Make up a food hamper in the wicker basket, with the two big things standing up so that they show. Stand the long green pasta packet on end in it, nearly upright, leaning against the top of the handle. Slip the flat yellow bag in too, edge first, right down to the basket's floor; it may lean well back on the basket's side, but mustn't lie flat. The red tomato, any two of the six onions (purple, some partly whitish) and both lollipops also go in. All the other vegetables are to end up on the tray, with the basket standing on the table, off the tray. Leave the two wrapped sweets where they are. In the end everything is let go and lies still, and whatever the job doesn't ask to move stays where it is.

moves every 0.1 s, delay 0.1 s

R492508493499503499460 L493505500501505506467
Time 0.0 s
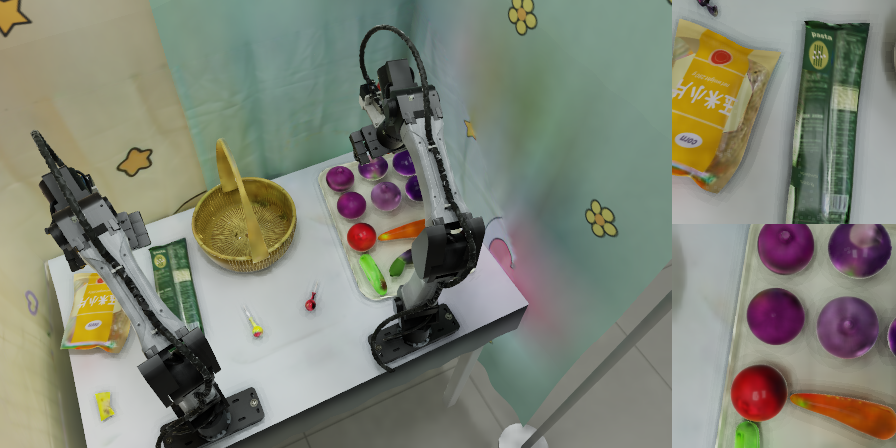C554 R520713453479588542591502542093 L397711393479587544591500542093

R483515485497506498460 L486510499501510511467
R475520477496506499469 L482515496501512514483
R475518475497508500489 L481513496502514516500
R477517476498509500494 L482511497502515517500
R485511484500509500500 L486505500503512514500
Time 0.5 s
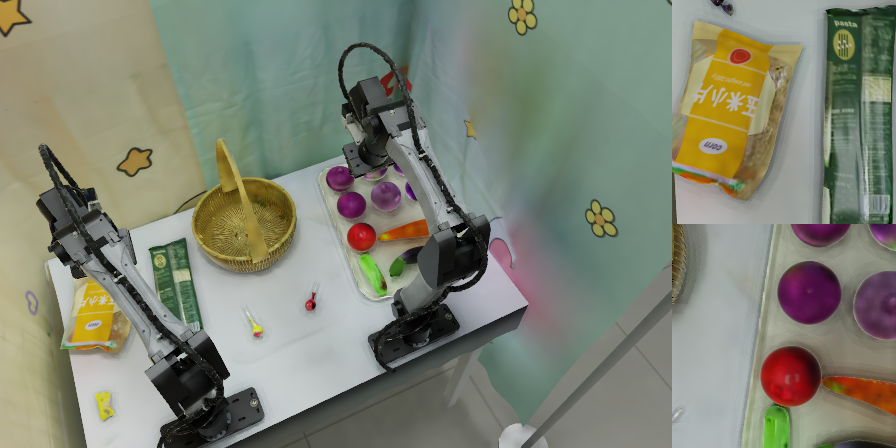C554 R511721445481591537591502542044 L393719390475586544594510534060

R484512484499508500500 L487506500503512514500
R482514482499508500500 L487508499503513514500
R476518476498506500500 L486513496502513514500
R483513482499506501500 L488507499502512512500
R484513483499507501500 L488507501502512513500
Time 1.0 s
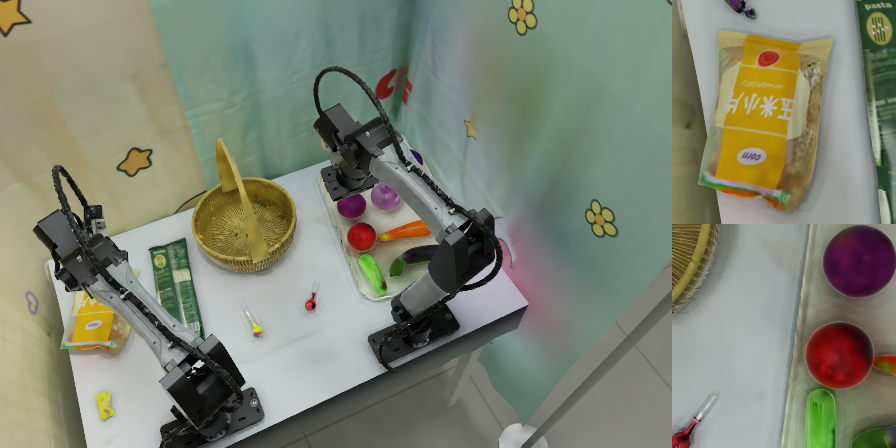C554 R501729436484593533591501541044 L388726387469583546595523523060

R482514481499507501500 L488508500502513513500
R476517476498506500500 L487512497502513514500
R482514481498506501500 L489507499502511512500
R483515483498507500500 L489507500502512513500
R481519481497507499500 L488507500502513514500
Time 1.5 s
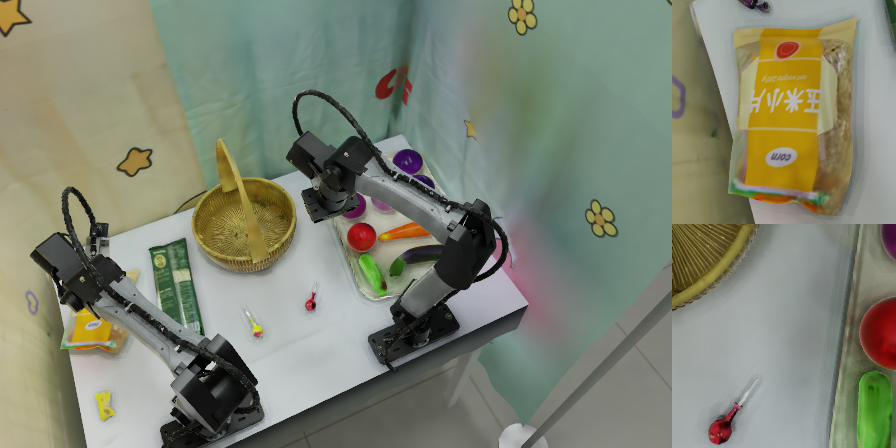C554 R493735427484594531592503539044 L384732384464580548593534512060

R476523476497505498500 L487512497502513515500
R482520481497506499500 L490507499502512513500
R483519482498506499500 L490506501502513514500
R481519480498506499500 L488506501502513515500
R477522475498505498500 L487511498502513515500
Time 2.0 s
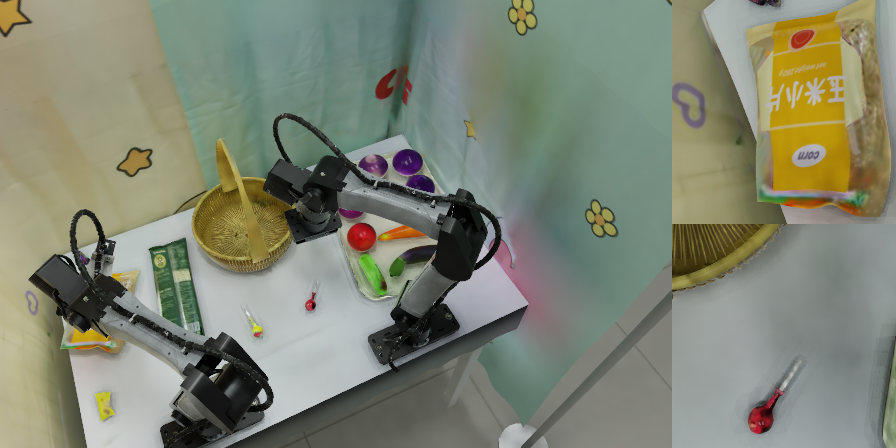C554 R484742418486595526593504537044 L380739381460576551589546501060

R483519481498505498500 L490508500502512513500
R484519482498506498500 L490506501502513514500
R483520480498506499500 L489506501502513515500
R479524474498505498500 L488510498502513516500
R484521479498505497500 L491506500502512514500
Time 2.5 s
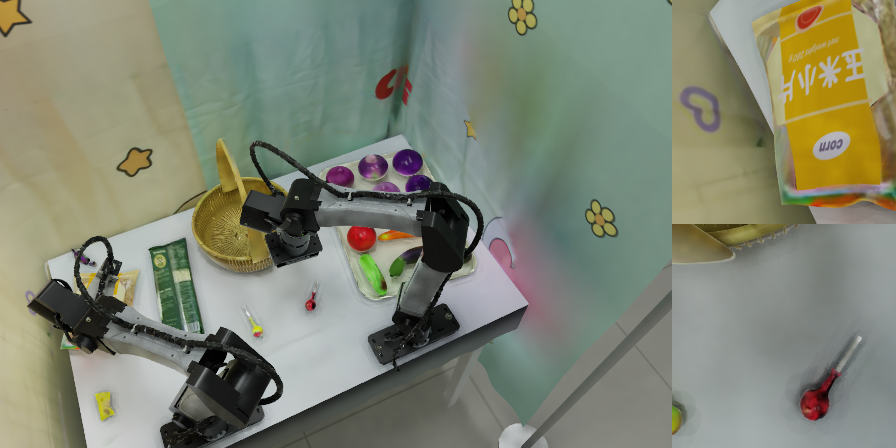C554 R474750408487597523593504536044 L376747378456571554582557491060

R484520479498505498500 L491505501502513515500
R483520478498505498500 L490505501502513516500
R480522473498504498500 L489510498501513517500
R485518478498504498500 L491506500501512514500
R484517478498505498500 L490506502501513515500
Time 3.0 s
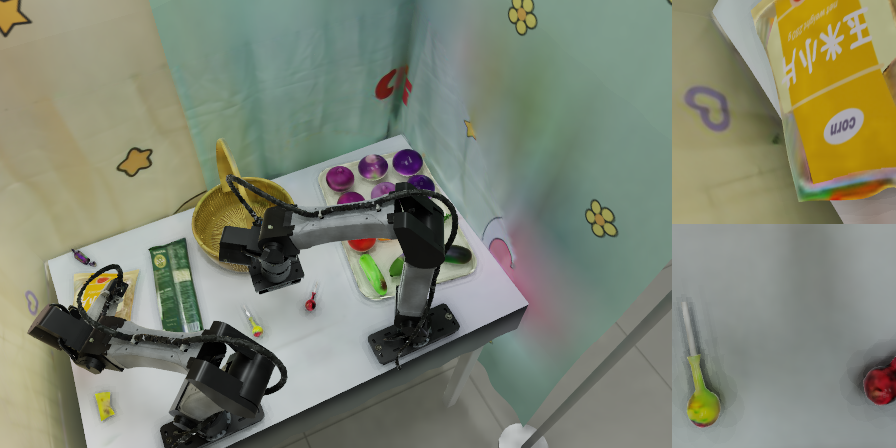C554 R466760397490598520594502534044 L372754374452566558571568481060

R481517476498505499500 L489507502501513515500
R478520471497504498500 L490513500501513515500
R482515477497503499500 L492509501501511513500
R486513480498503499500 L492510502501512515500
R488510482499502499500 L492511502501513516500
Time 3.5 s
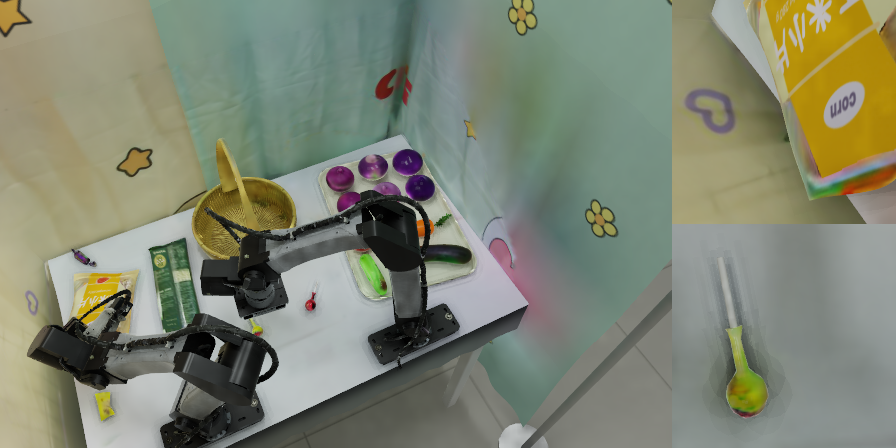C554 R459768389493598518595501532044 L369760372450561562560576474060

R489511482499501498500 L493514501501512515500
R493509486499501497500 L494508502501510512500
R497504493 L496502504501508510500
R500500497 L498501505502507507500
R501498498 L501505504502506504500
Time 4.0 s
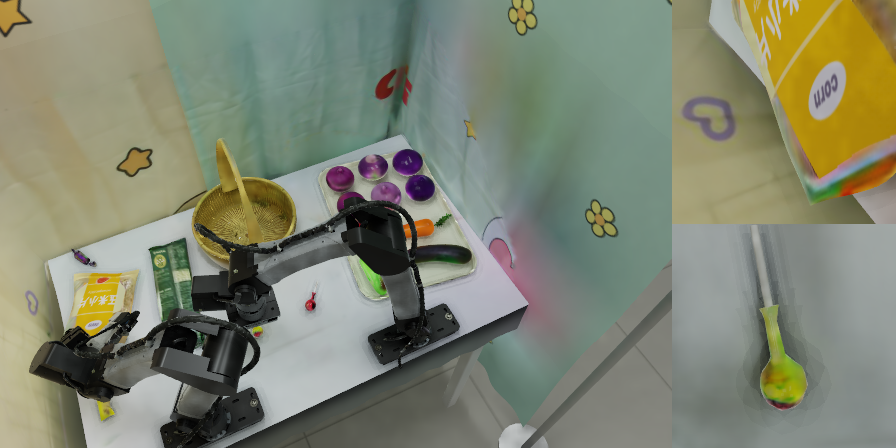C554 R456771384493598517595501532044 L367766371449556566548581468060

R502499498 L503508502501505501500
R502499498 L504508502501504501500
R502499498 L504508502501504501500
R502500498 L504509502502503500500
R504501498 L504506502502503500500
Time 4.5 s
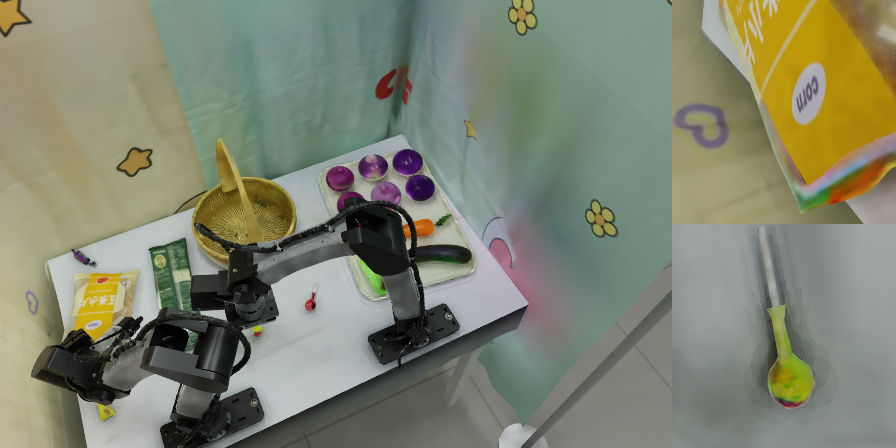C554 R455771384493598516595502531044 L367769371450556566546582465060

R505501499 L503502502502503500500
R504500500 L503500502502503500500
R502500500 L503500502502502500500
L503500503502502500500
L503500503502502500500
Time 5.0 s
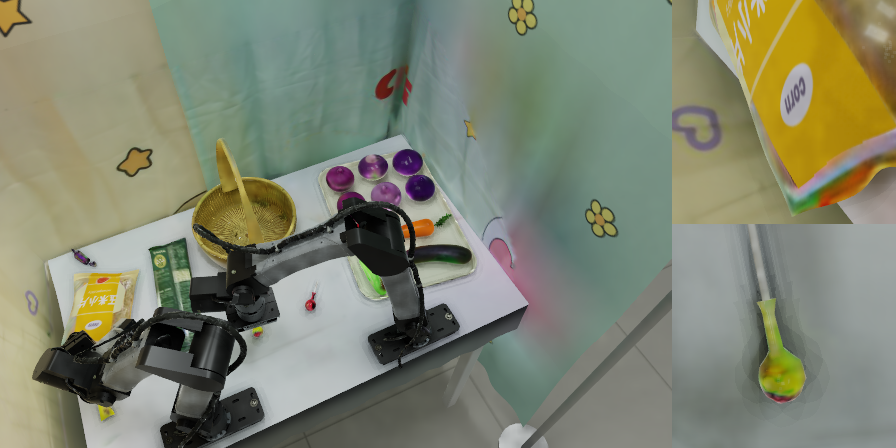C554 R456771383495598517595499531044 L367770371451556567545582465060

L503500502
L502501501
hold
hold
hold
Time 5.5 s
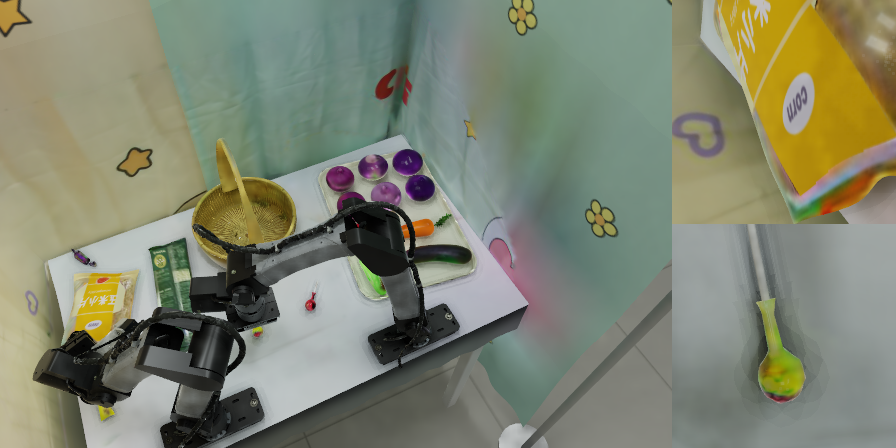C554 R456771383495599517595499531044 L368770372452555569545583466060

hold
hold
R495513501500500502500
R491524501500499504500
R492525502500499504500
R495527503
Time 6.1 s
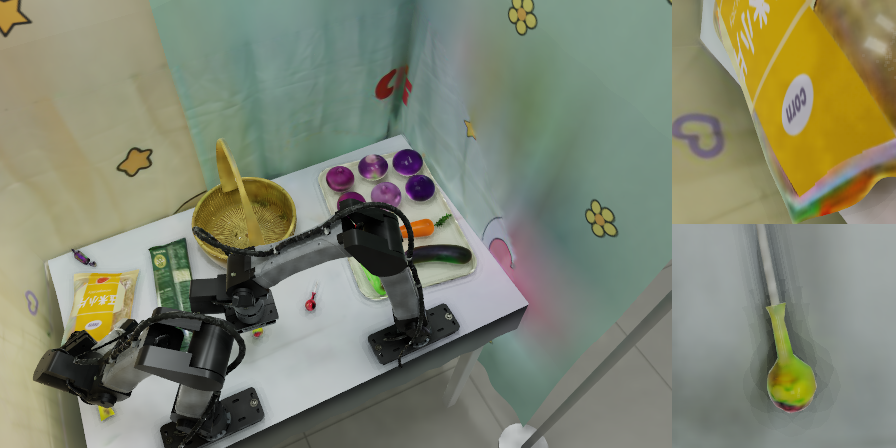C554 R455774383494598516595500531044 L368770372452555569545583466060

R494524504
R495523505
R497522506
R498516505
R500513505500499500500
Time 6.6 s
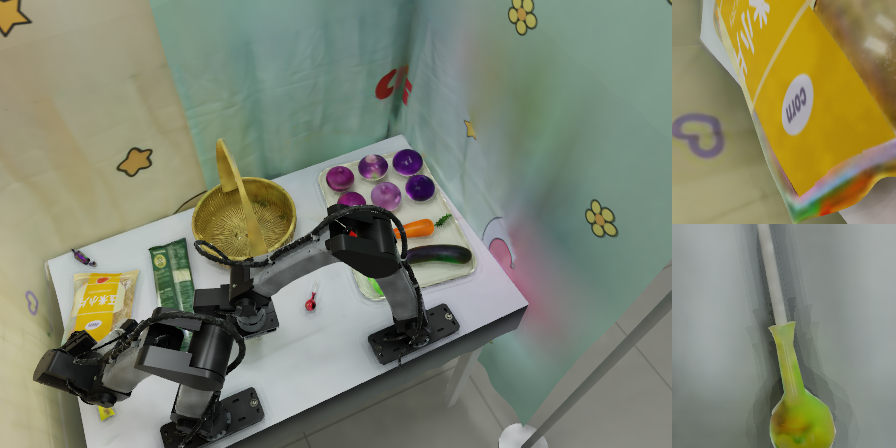C554 R454782383493598516595502531044 L368770372452555569545583466060

R502512506
R504513506
R505514507500500498500
R505514507
R504512507
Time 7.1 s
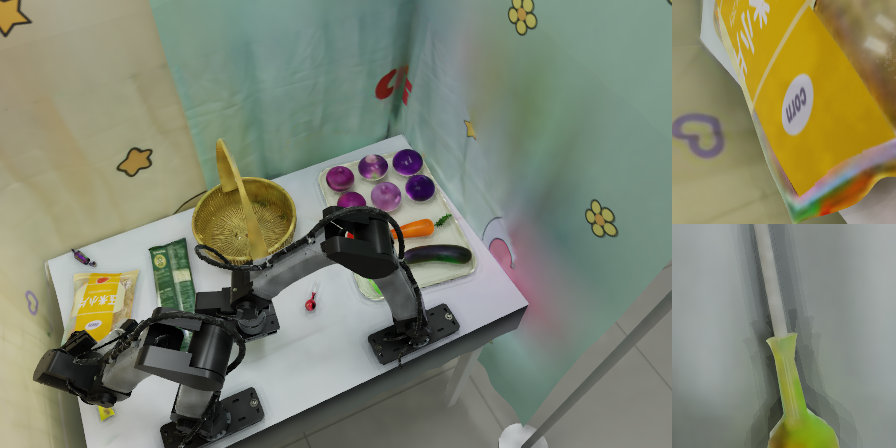C554 R454786383493598516595501532044 L368770372452555569545583466060

R504509506
R503506505
R503505505
R504505505
R504504504
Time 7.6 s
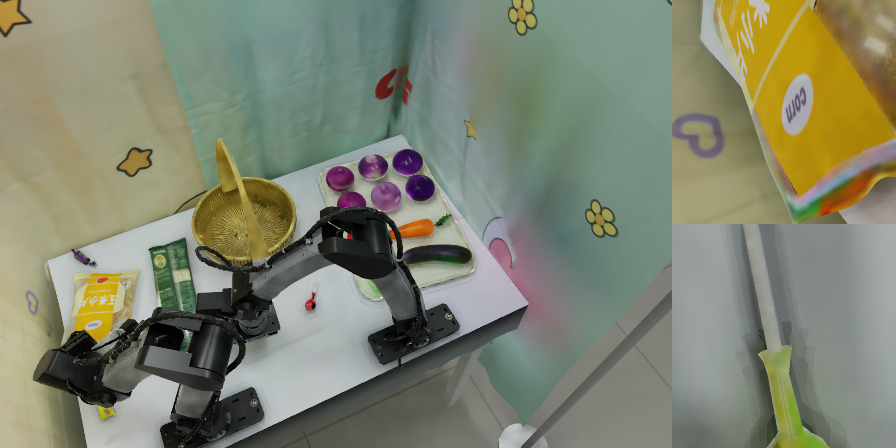C554 R455787384494598516595501532044 L368770372452555569545583466060

R502502503
hold
hold
hold
hold
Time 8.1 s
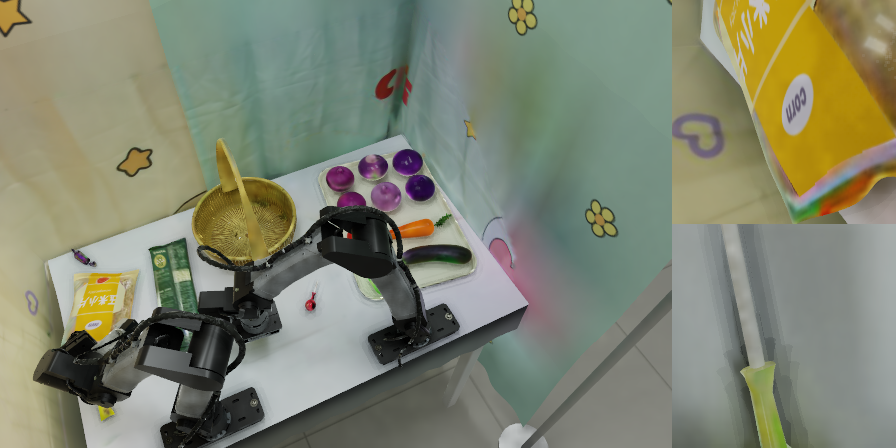C554 R455788385494598516595500532044 L368770372452555569545583466060

hold
R500500500500500499495
R500499500500500499495
R500499500500500499490
R500499500500500499490
R500499500500500499490
R500499500500500499490
